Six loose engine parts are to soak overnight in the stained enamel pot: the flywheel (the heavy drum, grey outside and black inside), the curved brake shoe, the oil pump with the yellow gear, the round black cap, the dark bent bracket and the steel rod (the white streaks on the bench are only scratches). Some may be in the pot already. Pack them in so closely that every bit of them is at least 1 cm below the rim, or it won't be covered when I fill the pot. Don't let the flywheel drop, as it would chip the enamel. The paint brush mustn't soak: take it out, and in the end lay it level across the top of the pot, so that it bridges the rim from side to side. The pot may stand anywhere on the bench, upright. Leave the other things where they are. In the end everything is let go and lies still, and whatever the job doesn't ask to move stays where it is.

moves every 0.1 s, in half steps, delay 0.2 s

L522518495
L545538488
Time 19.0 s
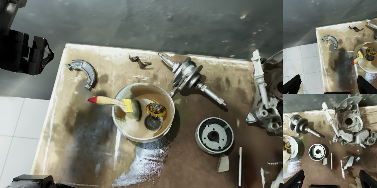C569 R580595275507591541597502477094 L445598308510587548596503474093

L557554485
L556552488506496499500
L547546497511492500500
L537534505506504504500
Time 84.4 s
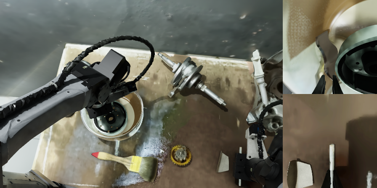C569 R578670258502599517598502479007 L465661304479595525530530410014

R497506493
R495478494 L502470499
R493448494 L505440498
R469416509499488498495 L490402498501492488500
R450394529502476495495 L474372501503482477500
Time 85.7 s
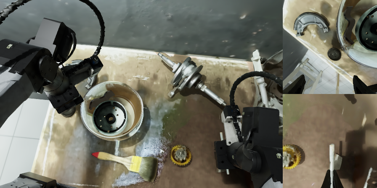C569 R559653267501598517600498504007 L448641303491597521553523418079

R452476535503494497495 L468462506506498473500
R445478538504492494495 L462464504504496470500
R427476548504484494495 L442458507505490467500
R447478537505490496495 L463462510506494473500
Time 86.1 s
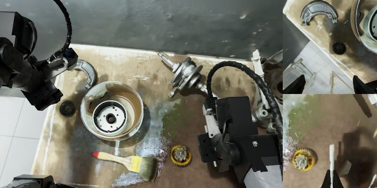C569 R550651272501599517599497513007 L437638304499598520562516423079

R449478538505492496495 L469470509503498472500
R442478541505490496495 L464476507502496471500
R424476550505482496495 L443472510502490466500
R444480536505488496495 L462474508504494474500
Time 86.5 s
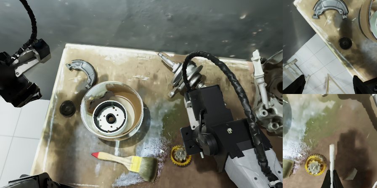C569 R540649277501598517597495522007 L427634304507597522570510430079

R447480537505490496495 L495478509504502480500
R441480540504488494495 L520484504504508485500
R425480547504482494495 L520484506505506487500
R443484534505486496495 L517484508506504489500
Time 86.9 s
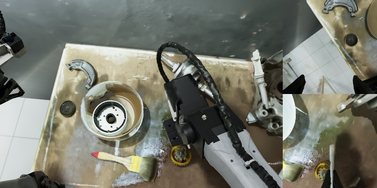C569 R530648283501598518595493531007 L418633305513597522576505435079

R446484531503486497495 L515484509507504490500
R441482535502486495495 L512488508506502493500
R422480546504480494495 L507494506
R440486532504484494495 L503498503
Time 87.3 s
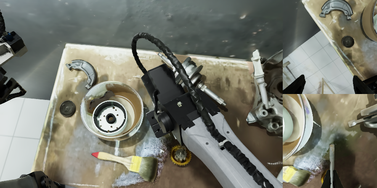C569 R520646289501598519592491539007 L420631305517596524574503433079

R444486527501482493495
R441486531501480493495
R428484541503478492495
R442488528501482493495
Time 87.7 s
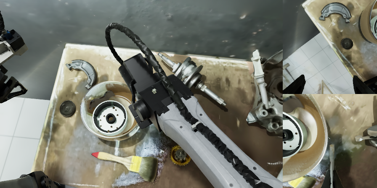C569 R509645295501598520588490547007 L420631306519595525574502433079

R454490519501484493495
R464490516501486493495
R462490517501486493495
R464492516501486493495
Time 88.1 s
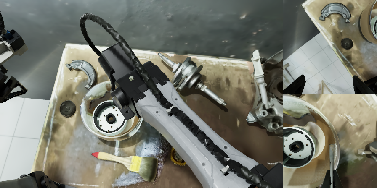C569 R500644301500598521583488554007 L420631306519595525574502433079

R468494512499488494495
R475494507499490494495
R476494506500490496495
R478494505500490496495
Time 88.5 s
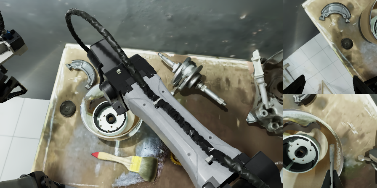C569 R495643304500598521580487558007 L420631306519595525574502433079

R476494506500490496495
R475494509500492496495
R480496505500492496495
R487496499500494496495
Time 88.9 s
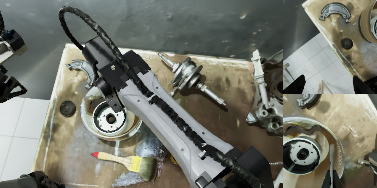C569 R492643305500598521579486560007 L420631306519595525574502433079

R492496497500496496495
R493496499
R491496500
R491496500
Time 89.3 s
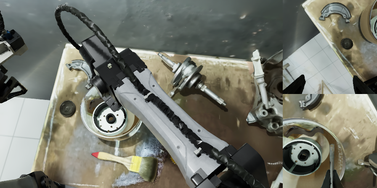C569 R491643305501598521578486561007 L420631306519595525574502433079

R491496500
R496500500
hold
hold
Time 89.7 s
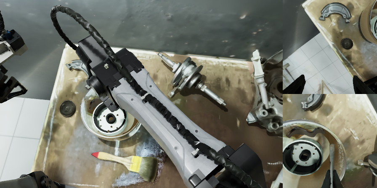C569 R490642305501598522577485562007 L420631306519595525574502433079

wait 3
R503522501501506502495
R506546499501512502495
R511570500500518500495
R513580499500522500495
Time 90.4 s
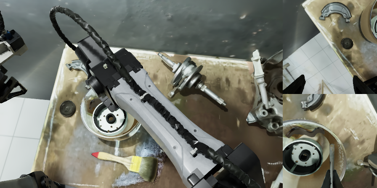C569 R490643305502598522577485562007 L420631306519595525574503433079

R510578507503518503495 L521510517
R509576511504514505495 L544520535
R506552513504510505495 L542520534
R502540514504508505495 L540534541497492499500
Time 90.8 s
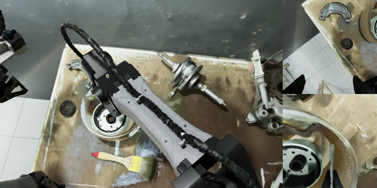C569 R492655304505598520580484558007 L422631306519595524574503433079

R504534514504506505495 L539546544497486499500
R508534507503506503495 L537548543498484501500
R512530503501506502495 L533544540500472500500
R511520504500506500495 L522534538501456502500
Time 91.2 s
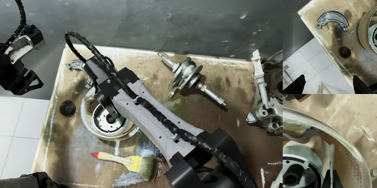C569 R491660305504598522581484557007 L430635312519595523574501433079

R511514504500506500495 L519532537500446500500
R512512503500506500495 L521532537498440501500
R511510504501506502514 L521534537498438501483
R511508504501506502509 L521536537498436501483
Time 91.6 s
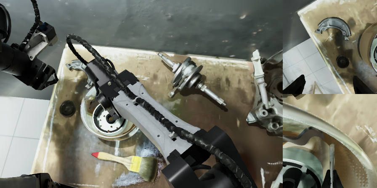C569 R491662305504598522580484557007 L435639316515596524584501446079

R511508500498506501506 L518536536498436501490
R501508493 L516536535498434501500
R496480491 L516536535499434503500
R495454489 L517536534499436503500
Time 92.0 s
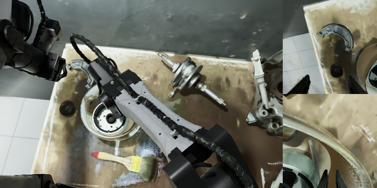C569 R493663306505597523582483555015 L440644319507597525596500471063

R497426484496502502500 L517532532499440503500
R497398484499504503500 L512528532501442502500
R499392483500504504500 L508520532503450503500
R512386468498510505500 L509512535506454504500
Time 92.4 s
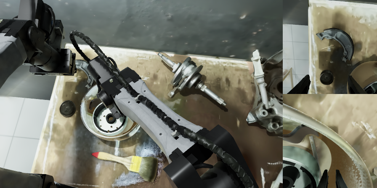C569 R493660305506598520583484554015 L445649322500598521600500498063

R522390455494514505500 L512510536506456504500
R529398447492518506500 L512512536506458504500
R540418438492520506540 L511516534504456505500
R554436430489520505540 L510516533504456505500
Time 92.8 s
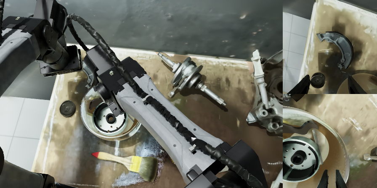C569 R495647302505598518586486550015 L448652324495598519598501519063

R560452425489520505540 L511516530504456505500
R569476425486520504534 L512516527503456503500
R569492429489522505524 L511516526502456504500
R566502433489520505508 L510516526502458504500
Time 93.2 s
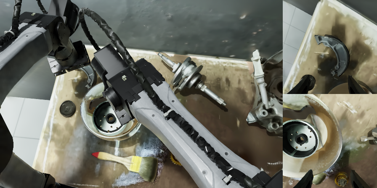C569 R502640293504599513590490542073 L451655327491598518592502538063

R562508437492520506500 L510518522500458504500
R556512444493520508500 L510520517498458505500
R553514448495520509500 L509520516498458505500
R551520453495520509500 L502516510499470507500
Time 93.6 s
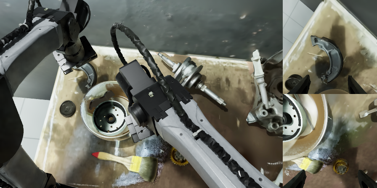C569 R514643282506600505594493532088 L455657331488598515583501555063

R549524454495520509500 L495510504499480507500
R545524458495518509500 L492504501501488506500
R529512472499512507500 L493502503501494506500
R521508479501510506500 L493504503501496506500
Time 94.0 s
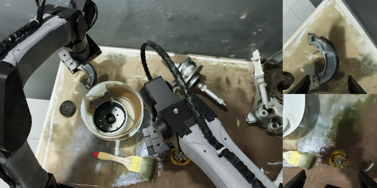C569 R524649273505600499598496522088 L457659333486598513575501566063

R517508484501508508500 L493504503501498506500
R520510480501510506500 L495504502
R519508483500508504500 L496502502
R514502487500506504500
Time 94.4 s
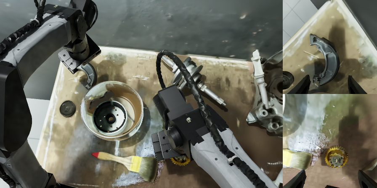C569 R529653269502600497599498515088 L456659333485598513574502568063

R511500491500504504500
R510500489500504504500
R509500487
R509498487502502504500
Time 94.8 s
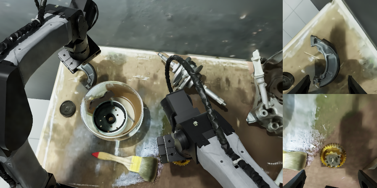C569 R532656267502600495599499511088 L456659333483598514573503568063

R510498489
R506494493
R502492495
R499490498
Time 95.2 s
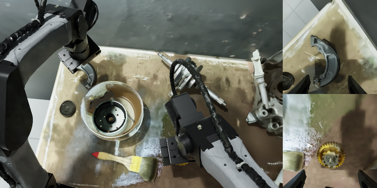C569 R534658265501600495600500509088 L456659333483598513573503568063

R501490497
R500490496
R500490496
R500492496
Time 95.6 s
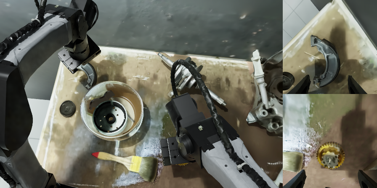C569 R534658265500600496600500509088 L456659333483598513573503568063

R502494495
R502498495
R502498495
hold
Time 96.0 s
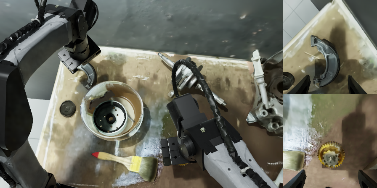C569 R534657265499600497600501509088 L456659333483598513573503568063

hold
hold
hold
hold
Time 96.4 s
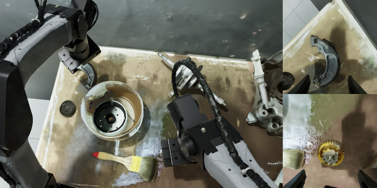C569 R534656265500600496600501510088 L456659333483598513573503568063

L503524501
L501546502
L500562500
L500570500
L500560504
L500548509
L500530509
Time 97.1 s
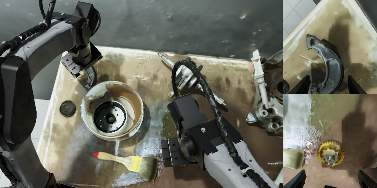C569 R534656265500600496600501510088 L456667333483598511573505568063

L498520505
L498512501
L497512497
L496512495498500501460
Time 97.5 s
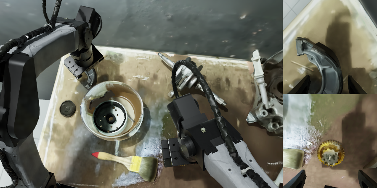C569 R534656265500600496600501510088 L456671334483598513574504568063

L496510495498500501460
L496510495498500501460
L498508495498500501460
L498508496498500501460
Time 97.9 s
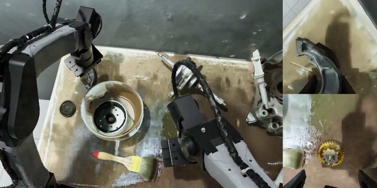C569 R534656265500600496600501510088 L456671334483598513574503568041

L498508496498500501460
L498508495
L498508495
L498508496
L498508496
L500480496
L498454496
L501412493501502497490
L503370497505504496490
L519336494511504491490
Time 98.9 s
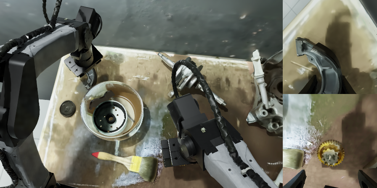C569 R534656265500600496600501510088 L456671333483598512574505568041

L520356495514504492490
L526358480513504490490
L542392457508504490490
L556406444507504490490
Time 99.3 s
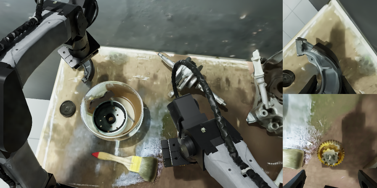C569 R534656265500600496600501510088 L457655334485598515575501567041

L565412440510502489490
L565430436510500489490
L563448430510498489490
L562460428508496490490
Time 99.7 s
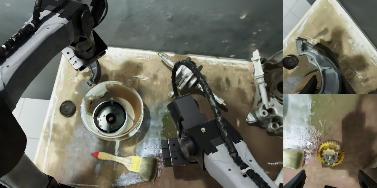C569 R534656265500600496600501510088 L466645326488598517578498562041

L542464453508494490490
L542466457510494489490
L548468455512494488490
L554472449512494488490
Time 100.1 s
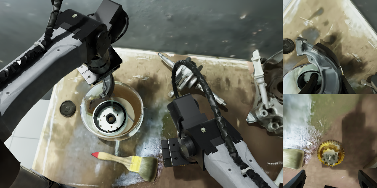C569 R534656265500600496600501510088 L476643316491598518580496560041

L549468463515496489490
L538472476515492489490
L529478482515492489490
L524480485513492490490
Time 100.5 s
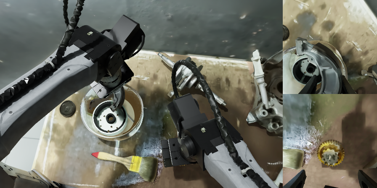C569 R534656265500600496600501510088 L483644307493598519581494559041

L525478487514494492490
L521474493516494491490
L518472496516494491490
L513472499514494492490
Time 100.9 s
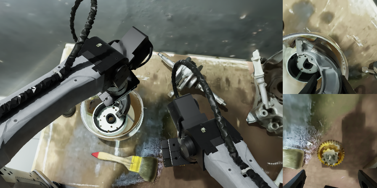C569 R534656265500600496600501510088 L487647303495598519580493559041

L513470499514496492490
L513472499514496492490
L512472497515496493490
L510468502513496494490
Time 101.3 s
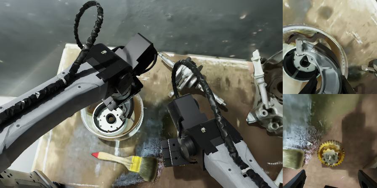C569 R534656265500600496600501510089 L489648302496598520580491560041

L505466506513496494490
L502466510512494492490
L502466510512496492490
L501466508513496494490
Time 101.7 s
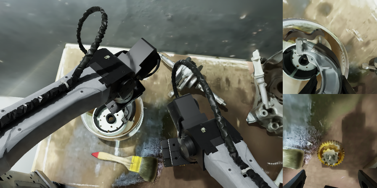C569 R534656265500600496600501510089 L490649300496598521580491559041

L500466509511496495490
L501470506509496496490
L501480506505498498490
L502488504
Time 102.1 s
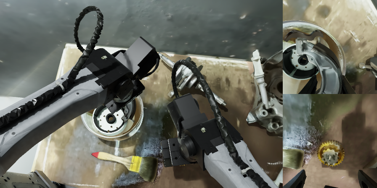C569 R534656265500600496600501510089 L490646301497597524579487560041

L503492503
L503492503
L503494501
hold
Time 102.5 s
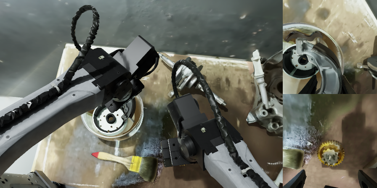C569 R534656265500600496600501510089 L490645302498597526578486560041

hold
hold
hold
hold
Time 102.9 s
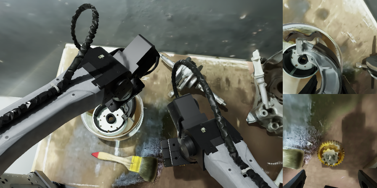C569 R534656265500600496600501510089 L490644302498597526578486560041

L503526501496504495490
L504552500490510492490
R499524503498492501500 L507574501489510490490
R499546503498482501500 L509590500488510492490
R499564503497476499500 L512584503490508493490
R502578495495474498500 L516578506493506494490
R502570495496480500500 L511556504495504494490
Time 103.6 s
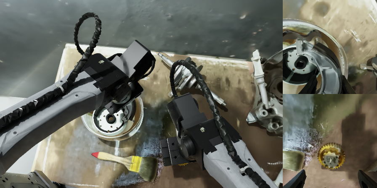C569 R533658266499600498599501513089 L491652301501597523580485558041

R502560495498488501500 L508538503496502495490
R501540497498492501500 L504528500495502498490
R502528495 L502526499495502498490
R503520492 L498526496493502499514
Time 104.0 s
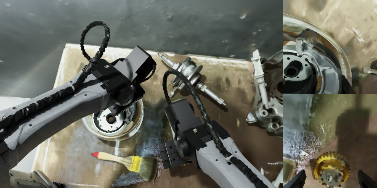C569 R533667266500600496598501521089 L492657302503597523580484557041

R505518487495498498500 L498526496493502499508
R506518484493498499500 L498524495494502501507
R506516484493498499500 L501518497
R503510488 L501510497
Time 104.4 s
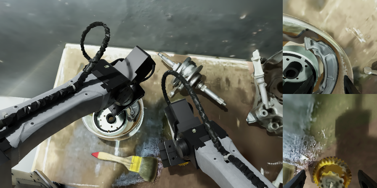C569 R533668267499600498597501523089 L492658302503597522580484557049

R502504495 L501506497
hold
R501500497500502500460
R501500497500502500460
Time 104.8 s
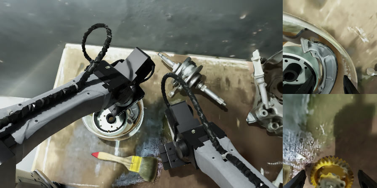C569 R533670266500600495597501523089 L492660302503598521581485557048

R501500497500502500460
R500500500500500500460
R500500500499500498460
R500500500499500498460
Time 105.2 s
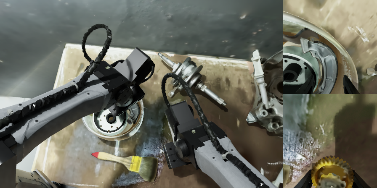C569 R533670266500600495597501523064 L492660302504598521581485557048

L492470497
L485442496
L468420492
L450400492
L437396487
